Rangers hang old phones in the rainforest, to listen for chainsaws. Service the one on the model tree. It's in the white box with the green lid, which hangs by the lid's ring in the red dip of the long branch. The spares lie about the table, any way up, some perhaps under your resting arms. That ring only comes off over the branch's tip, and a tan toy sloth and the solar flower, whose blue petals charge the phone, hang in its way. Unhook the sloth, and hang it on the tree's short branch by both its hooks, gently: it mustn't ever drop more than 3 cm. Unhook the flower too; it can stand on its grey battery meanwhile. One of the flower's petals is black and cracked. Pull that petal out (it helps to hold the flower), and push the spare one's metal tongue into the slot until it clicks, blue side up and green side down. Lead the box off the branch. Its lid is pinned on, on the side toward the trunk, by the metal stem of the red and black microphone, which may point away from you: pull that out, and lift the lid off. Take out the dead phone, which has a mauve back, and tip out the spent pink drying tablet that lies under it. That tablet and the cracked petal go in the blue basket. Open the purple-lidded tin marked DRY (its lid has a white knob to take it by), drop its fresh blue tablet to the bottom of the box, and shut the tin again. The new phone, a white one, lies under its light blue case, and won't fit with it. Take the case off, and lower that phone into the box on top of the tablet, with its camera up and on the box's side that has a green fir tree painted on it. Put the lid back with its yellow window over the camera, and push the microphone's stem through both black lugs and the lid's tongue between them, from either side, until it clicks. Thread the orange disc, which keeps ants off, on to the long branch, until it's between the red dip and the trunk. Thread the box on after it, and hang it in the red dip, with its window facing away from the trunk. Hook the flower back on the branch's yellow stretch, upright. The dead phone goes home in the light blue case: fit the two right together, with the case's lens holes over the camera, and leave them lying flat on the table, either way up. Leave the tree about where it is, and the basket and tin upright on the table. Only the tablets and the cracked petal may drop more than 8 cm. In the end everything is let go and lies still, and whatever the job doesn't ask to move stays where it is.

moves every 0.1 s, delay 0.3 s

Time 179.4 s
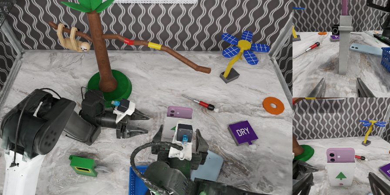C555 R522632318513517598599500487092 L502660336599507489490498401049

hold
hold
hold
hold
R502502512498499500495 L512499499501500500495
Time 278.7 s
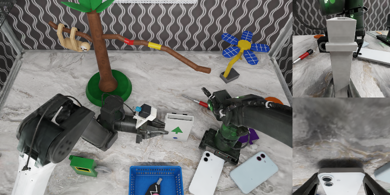C555 R554672310492598483587499451071 L518660331599507489489501401020

R506445492505496499490
R511442489512492497490
R515440487517488496490
R517441487521486495490
R517442488522484494490
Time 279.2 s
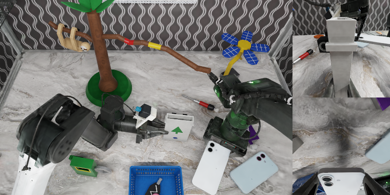C555 R554655311491599488588502452071 L518660331599507489489501401020

R513447492523485493490
R509449497524486492490
R502450504526488492490
R498450510528490492490
R493452516530493492490
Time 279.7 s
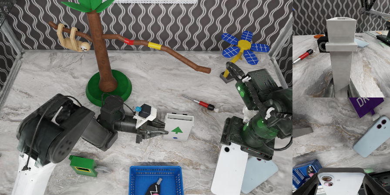C555 R559636305495599511594508467071 L518660331599507489489501401020

R489453521531496493490
R483453528534499494490
R479452534536502496490
R476451538538504497490
R475449540539506499490
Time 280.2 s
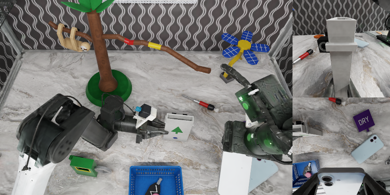C555 R555624304501593536599504485071 L518660331599507489489501401020

R474447541540507499490
R473448541540507500490
R472447541540507500490
R473446539541507501490
R473447537540507501490
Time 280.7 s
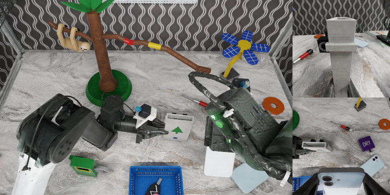C555 R545616312506577563600499492071 L518660331599507489489501401020

R473447535540507501490
R472444534540506501490
R472441533540506502490
R477446528537506504490
R482452523533506505490
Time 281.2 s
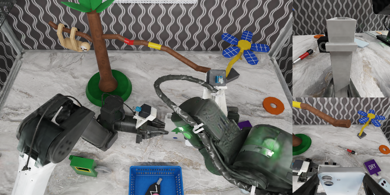C555 R532608322508551586600495493071 L518660331599507489489501401020

R491464514526506507490
R497472508519506509490
R501471504515506511490
R502475503513506511490
R502479502511505511490
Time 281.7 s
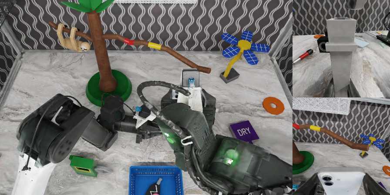C555 R524605330509525596599490493071 L518660331599507489489501401020

R502484502510505510490
R501482502509505509490
R501481502509505509490
R501483501508504509490
R502486501508504509490
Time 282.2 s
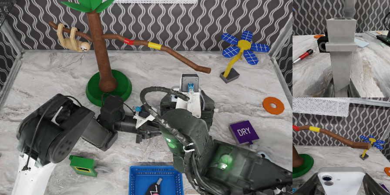C555 R524607330510520597599492492071 L518660331599507489489501401020

R501488500507503508490
R501487501507503508490
R500484501506503507490
R501483501506503507490
R501483501506503507490
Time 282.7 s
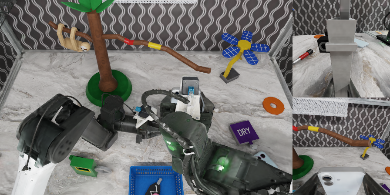C555 R524608330510519598599494491071 L518660331599507489489501401020

R501483501506503507490
R501483501506503507490
R501483501506503506490
R501485501505503506490
R500487500504502505490
R500490500503501503490
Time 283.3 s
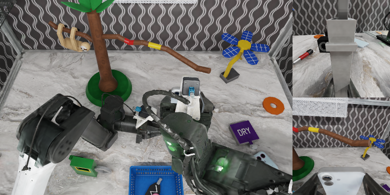C555 R524608330511517598599496490071 L518660331599507489489501401020

R499493500
R499494501
R499496500
R499497500
R499498500
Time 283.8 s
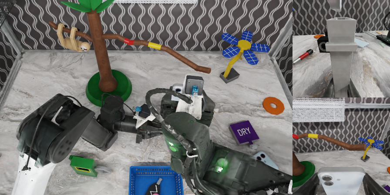C555 R524605330513514598599500487071 L518660331599507489489501401020

R499498500
hold
hold
hold
hold
hold
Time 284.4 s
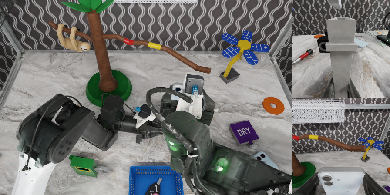C555 R524604331513513598599500487071 L518660331599507489489501401020

R500503500497501501490
R500506500495501502490
R501508500494502502490
R501512500495501501490
R501514500495501499490
R500514500496500498490
R500512500497500498490
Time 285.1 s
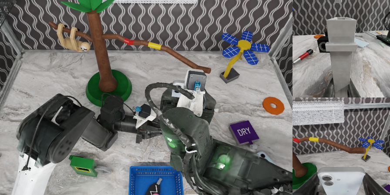C555 R524603331513515598599503486071 L518660331599507489489501401020

R500509500
R500508500
R500506500
R500505500
R500503500
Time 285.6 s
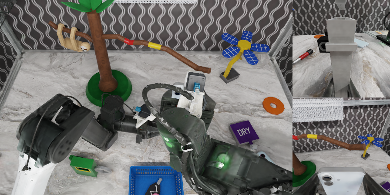C555 R524605330514518597599503486071 L518660331599507489489501401020

R500503500
R500502500
R501502500
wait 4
R501505500
R501508500
R500510500
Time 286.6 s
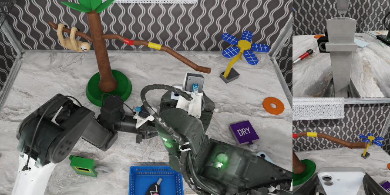C555 R524606330514519597599502486071 L518660331599507489489501401020

R500510501
R499513501
R499515501
R498519501
R498522501
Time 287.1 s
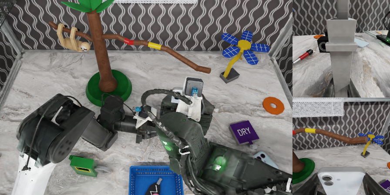C555 R524609330514519597599501486071 L518660331599507489489502401020

R498525502
R499527502
R499528502
R499526502502501502490
R499516502502501502490
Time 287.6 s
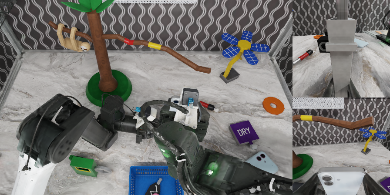C555 R524619330513520597599500486071 L518660331599507489489502401020

R499512502503501503490
R500509502503501503490
R500510502503501503490
R500509502502501502490
R500505502502501502490
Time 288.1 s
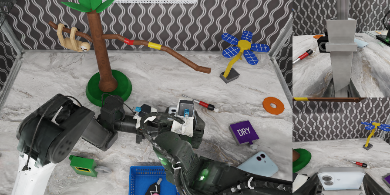C555 R524629330513520597599500487071 L518660331599507489489501401020

R500503502502501503490
R500504502502501502490
R500506502502501502490
R500507502
R500505502
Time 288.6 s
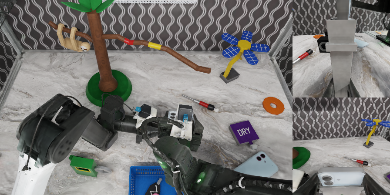C555 R524634330513520597599500486071 L518660331599507489489501401020

R499504502
R499504501
R499504501
R499504501
R499504501
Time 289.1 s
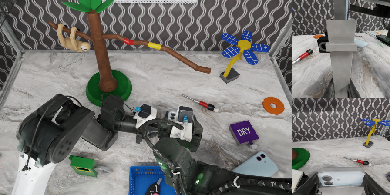C555 R524635330514518597599501485071 L518660331599507489489501401020

R499504501
R499504501
R499504501
R499504500
R499503500
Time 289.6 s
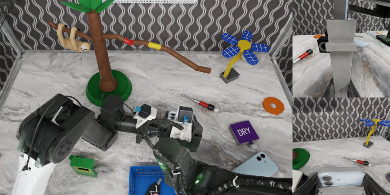C555 R524635330515518597599501485071 L518660331599507489489501401020

R500503500
R500503500
R500503500
R500503500
R500503500499499500523
R500503500499499500523
R500503500499499500520
